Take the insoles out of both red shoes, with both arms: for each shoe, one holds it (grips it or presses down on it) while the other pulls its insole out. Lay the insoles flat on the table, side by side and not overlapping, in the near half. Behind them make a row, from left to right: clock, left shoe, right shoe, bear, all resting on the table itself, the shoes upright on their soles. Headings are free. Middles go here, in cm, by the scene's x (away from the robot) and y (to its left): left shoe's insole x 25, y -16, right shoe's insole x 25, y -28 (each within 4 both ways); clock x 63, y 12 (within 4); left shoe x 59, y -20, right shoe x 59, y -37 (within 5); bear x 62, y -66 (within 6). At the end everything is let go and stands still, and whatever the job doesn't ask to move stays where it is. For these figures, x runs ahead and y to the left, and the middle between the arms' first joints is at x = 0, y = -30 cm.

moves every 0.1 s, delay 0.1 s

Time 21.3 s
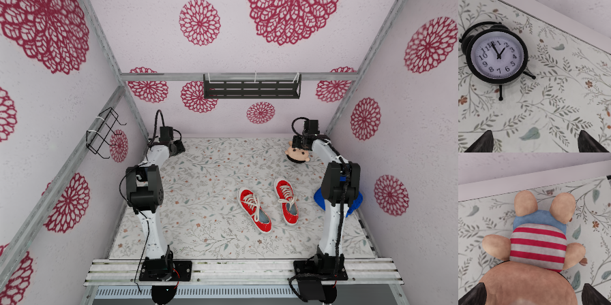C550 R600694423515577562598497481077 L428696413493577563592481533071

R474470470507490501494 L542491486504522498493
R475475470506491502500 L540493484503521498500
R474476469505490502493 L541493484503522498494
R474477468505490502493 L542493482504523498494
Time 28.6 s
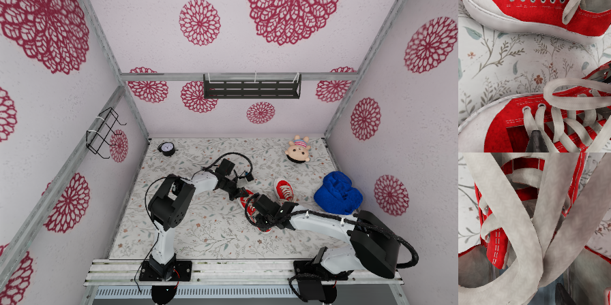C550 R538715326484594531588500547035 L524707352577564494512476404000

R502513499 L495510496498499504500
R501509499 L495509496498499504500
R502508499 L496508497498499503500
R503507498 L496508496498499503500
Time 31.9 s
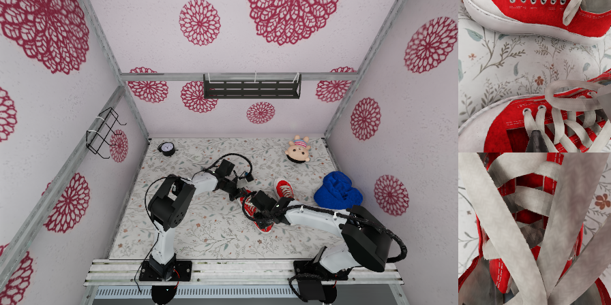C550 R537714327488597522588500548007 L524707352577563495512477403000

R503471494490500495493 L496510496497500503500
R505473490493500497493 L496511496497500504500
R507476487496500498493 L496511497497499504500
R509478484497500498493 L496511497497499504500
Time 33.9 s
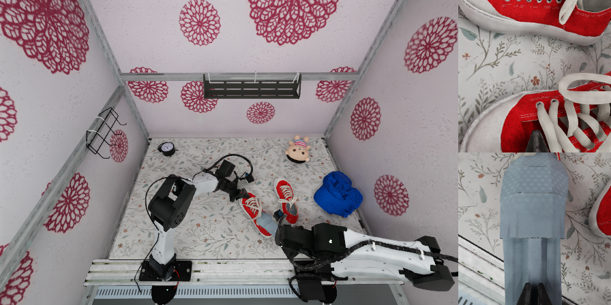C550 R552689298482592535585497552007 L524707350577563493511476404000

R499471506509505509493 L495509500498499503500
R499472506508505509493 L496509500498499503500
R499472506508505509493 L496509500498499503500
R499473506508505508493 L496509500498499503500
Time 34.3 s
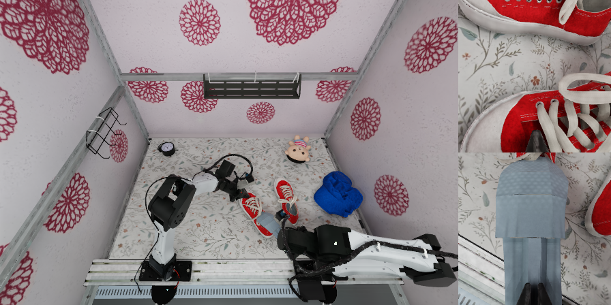C550 R553686298481590538586497551007 L524707350577563493511476404000

R498476506507504508493 L495509500498499503500
R498479507506504508493 L495509500498499503500
R498481506505504507493 L495509500498499503500
R497482505505503507493 L495509500498499503500
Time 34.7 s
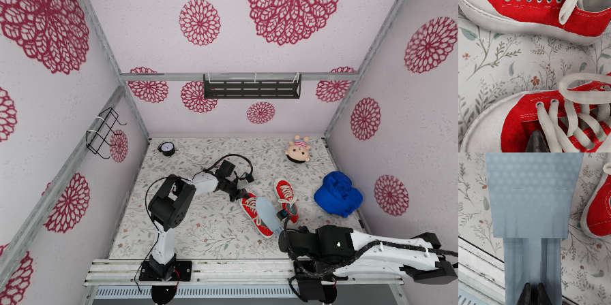C550 R553685298480589540586496551007 L524707350577563493511476404000

R497482505505503507493 L495509500498499503500
R496481505504503508493 L496509500498499503500
R497485504503502507493 L496509500498499503500
R498491503502502504493 L495509500498499503500
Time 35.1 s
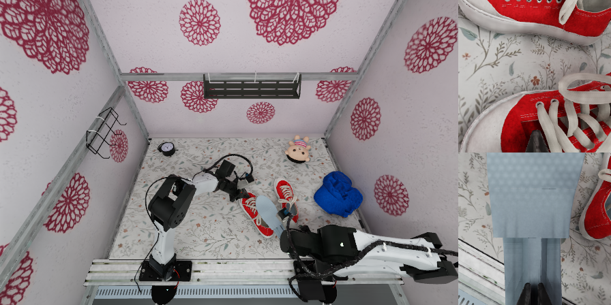C550 R552681299477587543587499549007 L524707350577563493511476404000

R500497502 L495509500498499503500
L495509500498499503500
L496509500498499503500
L496509500498499503500
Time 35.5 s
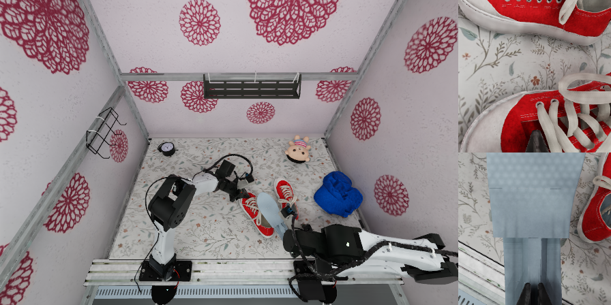C550 R553680299476586545588500548007 L524707350577563493511476404000

L496509500498499503500
L495509500498499503500
L495509500498499503500
L495509500498499503500
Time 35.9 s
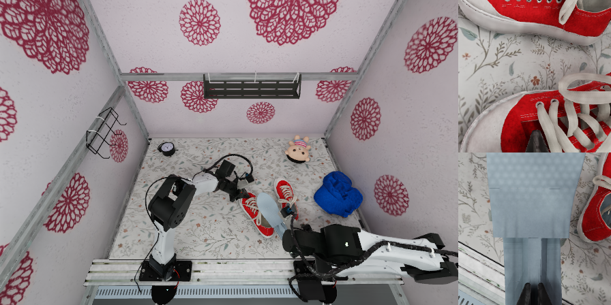C550 R552680299476586545588499548007 L524707350577563493511476404000

L495499500499499502500
L496489500501499501500
L496475500502499499500
L496460500504499497500
L497459501504499496500
L499445506507498493514
L501433511509495490507
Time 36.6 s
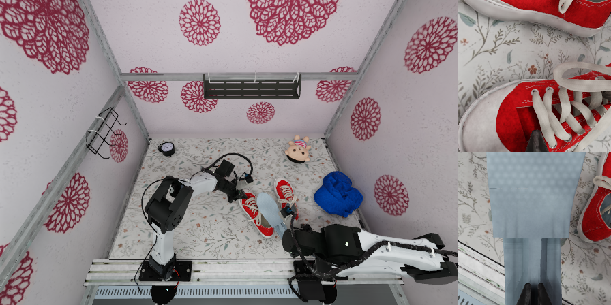C550 R552680299476586545588499548007 L521707348572569493516474405002

L503428514511495488500
L500421520512490488500
L496421524511485490507
L498432523510488490507
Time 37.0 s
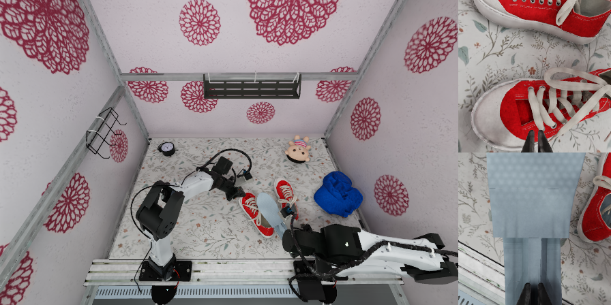C550 R552680299476586545588499548007 L518697349571570501525476406007

L501438521510491490500
L499435524510488491508
L495426526511484492508
L497426525512487490505
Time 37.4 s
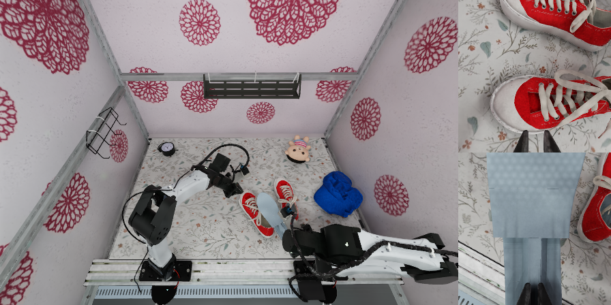C550 R552680299476586545588499548007 L514692351567574510539477411018

L502431522513491488500
R487501503500502500493 L498436522512488490508
R474501507499505500493 L493436524511483492508
R462502512499508501493 L491431526512481492513
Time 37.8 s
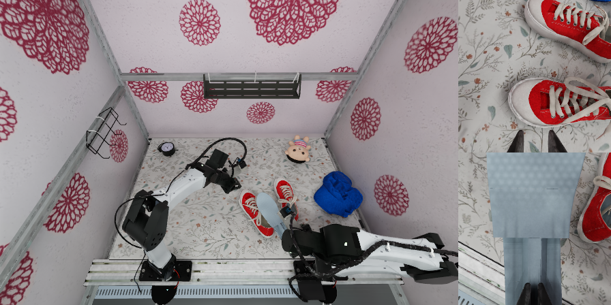C550 R550680300478587544588498548007 L511686354562576519551479417025

R470501510500507502493 L497432524514487490509
R469500511500509504493 L497436523513488490505
R467498512500510505493 L496441522512487491500
R460501516500511504493 L493441523512485491508
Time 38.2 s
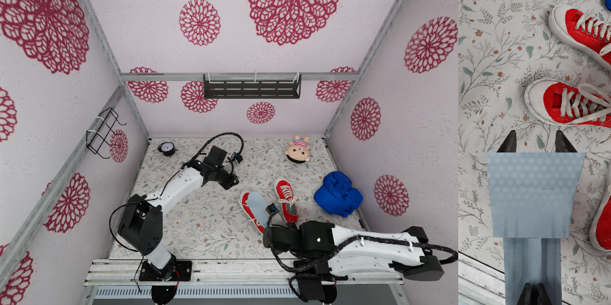C550 R539681302482588544591497542007 L507681358555578530564483425034

R457506518500512503493 L493439524514484491508
R458508518500512503493 L493438524514484491505
R459509517501511504493 L493439525514483491509
R460511517501511504493 L493440524514483491508
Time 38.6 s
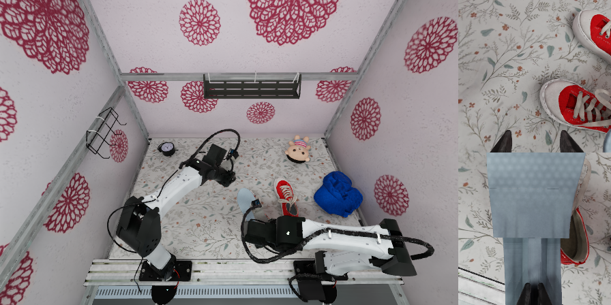C550 R525685307487589544594497534007 L502678361546580539576487436045

R462514517501510503493 L492441523514483491505
R462517518501510502493 L493442522515484491509
R463518518501510502493 L493442523515484491508
R464520518502510502493 L494443523515484491500
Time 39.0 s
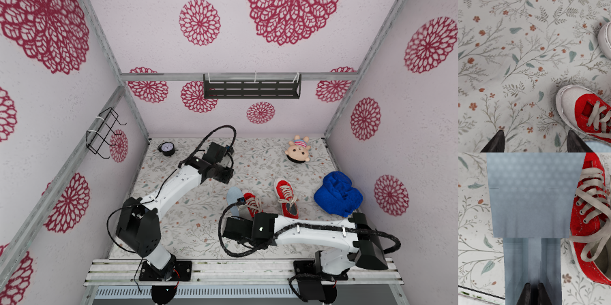C550 R512691310490589544596498527007 L497677365534582547586492450056

R465520518502510502493 L494443523515484491509
R466521518502510501493 L494446523515483491509
R467520519502510501493 L494449523514483492505
R467521519502509501493 L494452523514483492508
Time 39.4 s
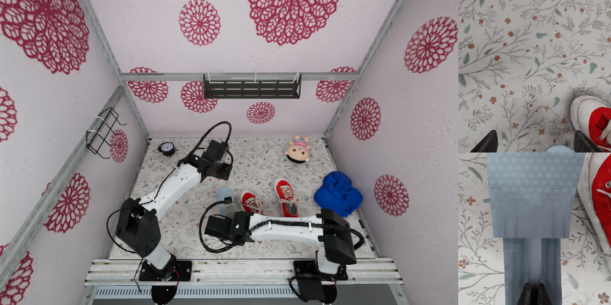C550 R499698314492589544598499520007 L492674368522581555594498466065

R468522519502509500493 L495455523513483492508
R469522519502509499493 L495459523512484493505
R471524518502509499493 L495462523512483493509
R478524517502509498493 L495462522512484493508
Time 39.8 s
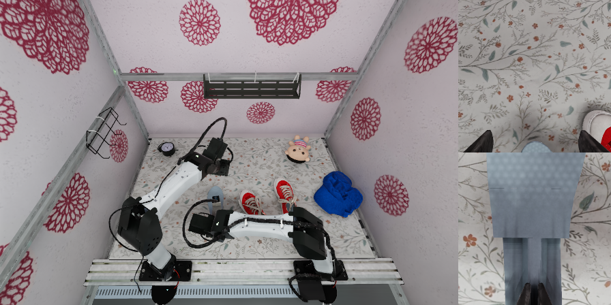C550 R485705318492589544599502514007 L487672372509580559598502483076

R485523515502508497493 L496462521512485493500
R493518512502507496493 L500461519512488492500
R499517510502506496493 L500462519513488492508
R504517509502505496493 L500463518512489492508
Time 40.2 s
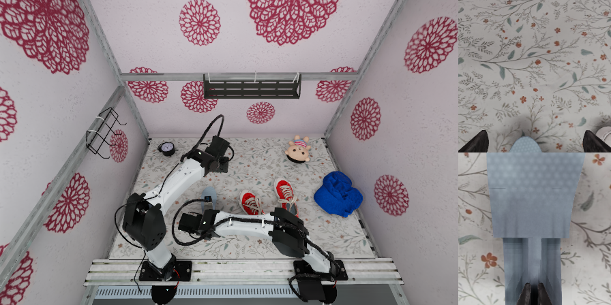C550 R478710320493589544599503510007 L483672375497580561600506497083

R506518509502504495493 L500464518512489492505
R505518509502503496493 L501464518512491492500
R503516509502503497493 L502464517512492492500
R504511509502503498493 L504464516512494491500
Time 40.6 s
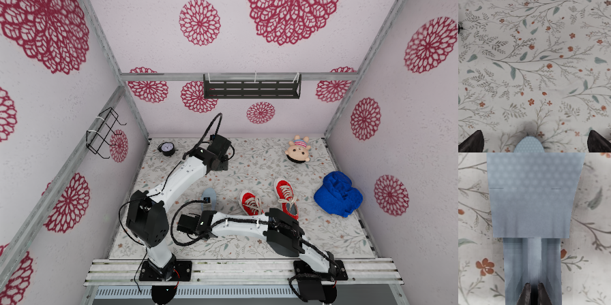C550 R478714321495590544600501509007 L480672376489579560599509507087

R504510508502503498493 L504464517512494491506
R504511508502503498493 L503465517512493491506
R505513507502503497493 L502466518512492492500
R506513507502503497493 L503466517512493491500
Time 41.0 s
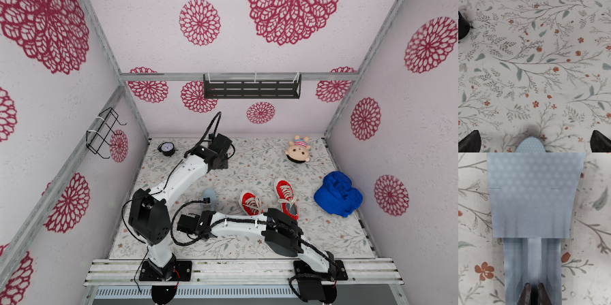C550 R477716321495590544600501509007 L479671377483578560599511513092

R506510507502503498493 L505466515511495491500
R506507507502502498493 L507466513511498491500
R507507506502502498493 L508466513511499490500
R508507506502502497493 L508467513511500490500
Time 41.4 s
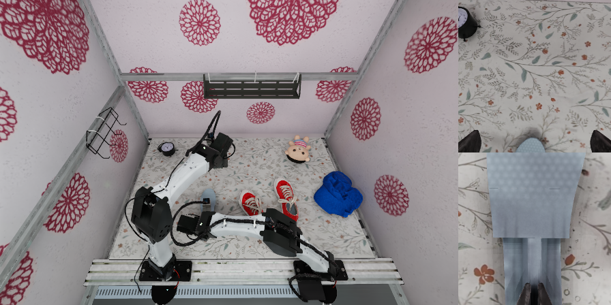C550 R476716321494589544600502509007 L478671378480578560598512517092

R509508506502503496493 L509467513512500490500
R509508505502502496493 L509470512511500491500
R508507504501502496493 L507476508509500492500
R507506501501501497493 L504481504506501494500
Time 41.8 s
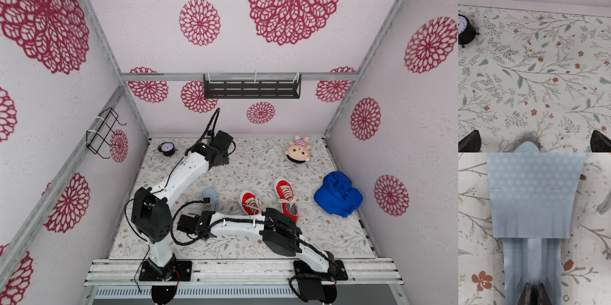C550 R477717323496589546600500507007 L480667381483574565598506519092

R505503500 L503487501504501496500
R503501499 L502493501
hold
L500503500
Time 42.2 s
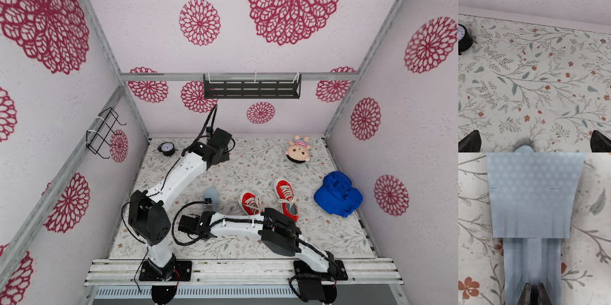C550 R479719323498589546600498506007 L480662381487572568598501518092

L499504500
L499504500
L499504500
R498499499 L499503500
R498499499 L499503500
R498499500 L499503500
R498499500 L499503499
R498499500 L500503499
L500503499
R498499500500500501533 L500503499
